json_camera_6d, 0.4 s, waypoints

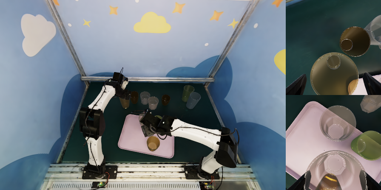R 46 208 791, -19 23 95, 91 -33 26, 82. L -145 -1 940, 15 22 96, 94 28 -21, 97. Camera 879, 2 -64 -77
{"right": {"position": [0.046, 0.208, 0.791], "rotation": [-0.375, -0.916, 0.144, 0.907, -0.330, 0.261], "gripper": 0.082}, "left": {"position": [-0.145, -0.001, 0.940], "rotation": [0.318, -0.934, 0.163, 0.936, 0.281, -0.214], "gripper": 0.097}}

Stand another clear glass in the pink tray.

{"right": {"position": [0.036, 0.223, 0.816], "rotation": [-0.358, -0.927, 0.112, 0.907, -0.316, 0.280], "gripper": 0.070}, "left": {"position": [-0.145, 0.005, 0.952], "rotation": [0.307, -0.942, 0.137, 0.939, 0.276, -0.207], "gripper": 0.098}}
